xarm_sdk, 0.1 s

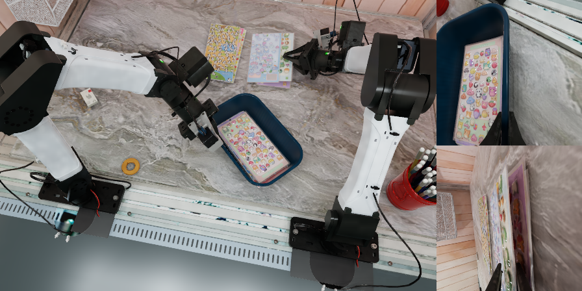R 503 -154 22, 35 82 -45, -7 -46 -89, 15. L 174 -3 61, -26 -66 -71, -66 66 -37, 8. Camera -145 -60 725, 42 8 -91, 18 -98 0
right.set_servo_cartesian([502.7, -154.3, 21.7, -117.0, -6.1, -20.1])
right.set_gripper_position(141)
left.set_servo_cartesian([173.6, -3.0, 61.2, -152.7, -37.2, -152.1])
left.set_gripper_position(70)

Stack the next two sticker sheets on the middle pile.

right.set_servo_cartesian([507.0, -173.1, 30.2, -128.2, -13.0, -18.7])
right.set_gripper_position(159)
left.set_servo_cartesian([183.1, -0.3, 57.5, -153.3, -35.0, -149.7])
left.set_gripper_position(0)
